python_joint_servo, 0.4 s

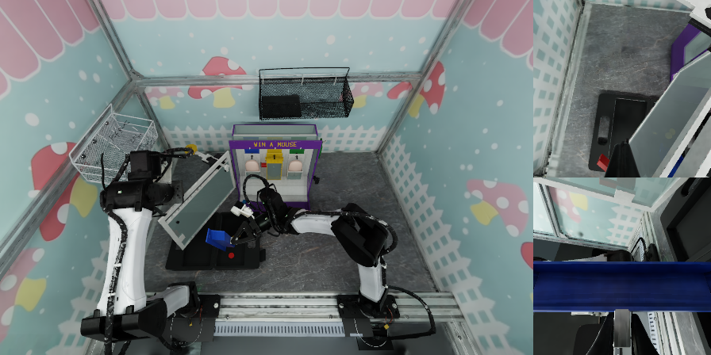R joints 50 114 67 21 -70 53, 173 148 159, -52 84 -15, 25 -2 -97, 12. L joints 5 68 89 -75 -1 0, 270 334 304, 57 7 -82, 11 -99 -1, 0. Camera -126 37 881, 62 1 -78, 0 -100 -1
right.servo_j([0.879, 1.994, 1.165, 0.369, -1.215, 0.928])
right.gripper.move(0.012)
left.servo_j([0.087, 1.194, 1.545, -1.305, -0.017, -0.003])
left.gripper.move(0.000)

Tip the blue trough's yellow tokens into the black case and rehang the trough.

right.servo_j([0.872, 2.007, 1.163, 0.392, -1.236, 0.948])
right.gripper.move(0.000)
